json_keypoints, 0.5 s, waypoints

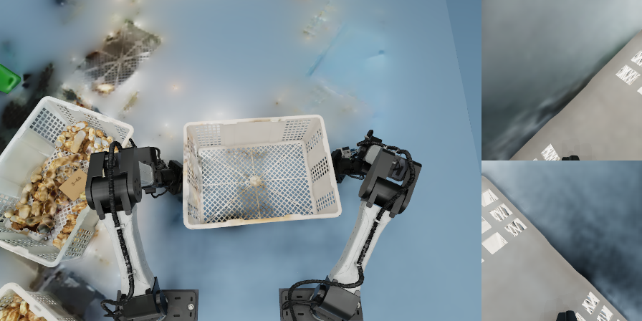R 438 -283 39, 24 74 -63, -65 -36 -67, 0. L 404 161 41, 31 -65 -69, 73 -30 61, 0. Camera 67 4 1059, 36 -1 -93, -1 -100 1
{"right": {"points": [408.6, -371.9, 114.2, 444.1, -279.8, 45.4, 431.1, -286.9, 32.0]}, "left": {"points": [367.1, 238.5, 123.8, 411.7, 157.5, 46.7, 397.0, 163.6, 34.5]}}

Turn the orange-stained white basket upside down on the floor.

{"right": {"points": [403.1, -353.0, 143.1, 434.5, -255.1, 80.4, 421.1, -261.4, 67.0]}, "left": {"points": [370.4, 221.3, 154.3, 411.1, 131.6, 85.0, 397.0, 137.5, 72.1]}}
